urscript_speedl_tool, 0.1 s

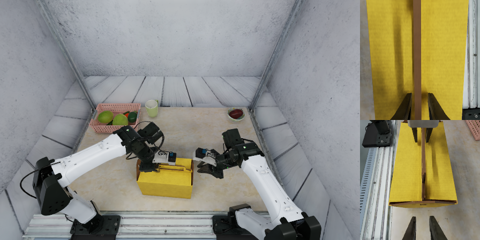R 88 665 316, -74 67 5, 8 1 100, 18. L -92 689 331, 34 94 -4, -8 -1 -100, 23. Camera 875, 0 75 66, 100 -1 0

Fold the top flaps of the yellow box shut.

speedl(in_tool([0.000, 0.000, 0.000, 0.00, 0.00, 0.00]), a=5) # right
rq_move(205) # right
speedl(in_tool([-0.011, -0.003, -0.045, 0.00, 0.00, 0.00]), a=5) # left
rq_move(189) # left
